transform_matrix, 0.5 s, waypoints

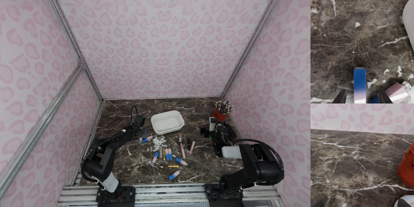R 386 -306 92, 92 3 -39, 5 -100 4, 94. L 358 175 59, 44 -8 -89, -9 -99 5, 41. Camera -90 77 893, 66 -1 -75, -2 -100 -1
right matrix: 0.384 0.046 0.922 0.386 0.053 -0.998 0.027 -0.306 0.922 0.039 -0.386 0.092; gripper: 0.094
left matrix: 0.893 -0.092 0.441 0.358 -0.062 -0.995 -0.082 0.175 0.446 0.046 -0.894 0.059; gripper: 0.041

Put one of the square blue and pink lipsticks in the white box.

left matrix: 0.905 -0.078 0.417 0.353 -0.057 -0.996 -0.061 0.179 0.421 0.032 -0.907 0.053; gripper: 0.030
